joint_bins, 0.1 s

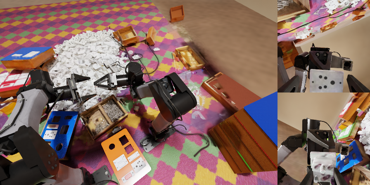R joints -2 82 29 65 -71 73, 308 -44 240, 35 93 8, 46 -10 -88, 33. L joints -9 94 75 -48 71 -89, 314 -12 232, -2 -95 -31, 90 -15 40, 82. Camera -108 3 707, 47 -32 -82, -55 -83 0

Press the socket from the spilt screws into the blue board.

128 128 128 128 128 128 48 126 127 127 133 127 125 226
